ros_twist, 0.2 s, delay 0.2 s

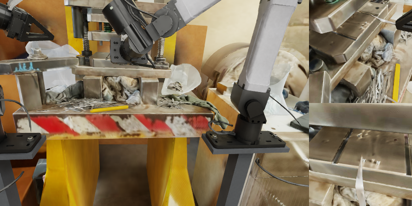R 212 16 176, 92 22 -33, 22 -98 -3, 4. L 175 221 232, 55 -75 -38, -83 -53 -16, 29. Camera -417 6 274, 92 -14 -37, -13 -99 6

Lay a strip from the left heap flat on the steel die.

right_twist: {linear: {x: 0.095, y: 0.007, z: -0.021}, angular: {x: -0.04, y: 0.02, z: -0.25}}
right_gripper: {position: 0.000}
left_twist: {linear: {x: 0.000, y: 0.000, z: 0.000}, angular: {x: 0.00, y: 0.00, z: 0.00}}
left_gripper: {position: 0.029}
